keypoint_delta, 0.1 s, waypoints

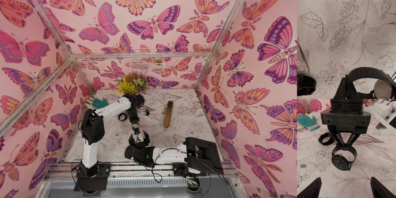R -78 675 244, -25 41 88, 96 -2 28, 81. L -109 696 344, 3 99 -15, 27 -15 -95, 7. Camera 798, -1 77 64, 100 1 0

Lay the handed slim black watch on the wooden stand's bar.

R490508525496501500505500501 L500500500498500507501498494
